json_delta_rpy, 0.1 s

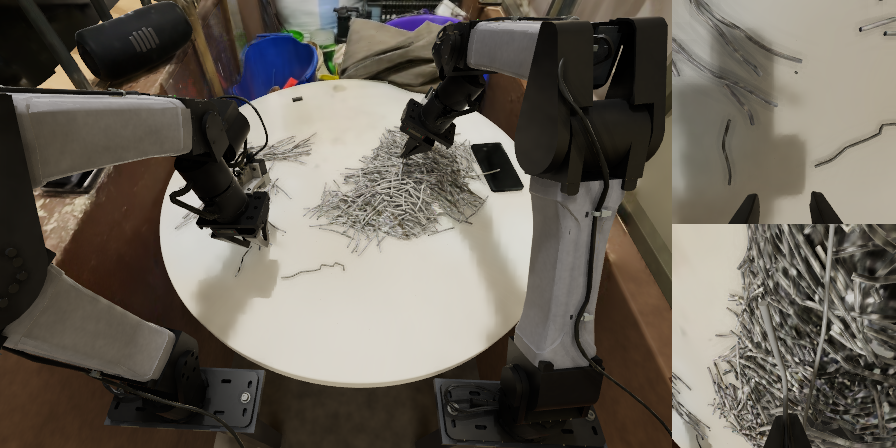R 452 -104 83, 11 40 -91, -22 -88 -41, 3. L 236 166 70, 0 -19 -98, -11 -98 19, 32. Camera -84 -2 549, 60 5 -80, 5 -100 -3

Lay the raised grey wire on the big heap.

{"right": {"position": {"x": -0.1, "y": 0.3, "z": -1.5}, "rotation": {"roll": 0.2, "pitch": -0.1, "yaw": 0.0}, "grip": 0.00}, "left": {"position": {"x": -0.2, "y": 0.2, "z": -0.4}, "rotation": {"roll": 0.1, "pitch": -0.2, "yaw": -0.1}, "grip": 0.36}}
